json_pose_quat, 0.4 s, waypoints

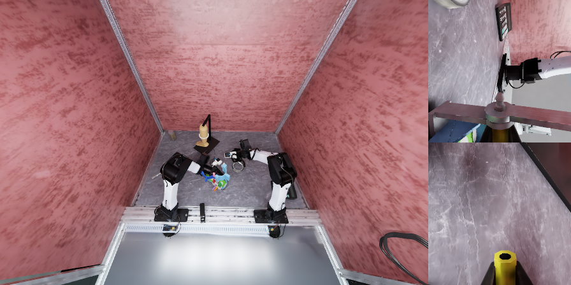R 414 -83 53, 34 58 -74, 88 8 46, 17. L 233 -13 70, -33 -92 -19, -14 -15 98, 14. Camera -130 52 873, 64 0 -77, 1 -100 1
{"right": {"position": [0.414, -0.083, 0.053], "rotation": [0.052, -0.578, -0.732, -0.356], "gripper": 0.017}, "left": {"position": [0.233, -0.013, 0.070], "rotation": [0.633, 0.752, -0.163, -0.084], "gripper": 0.014}}

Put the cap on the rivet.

{"right": {"position": [0.393, -0.104, 0.085], "rotation": [-0.023, -0.401, -0.771, -0.495], "gripper": 0.000}, "left": {"rotation": [0.634, 0.751, -0.164, -0.084], "gripper": 0.000}}
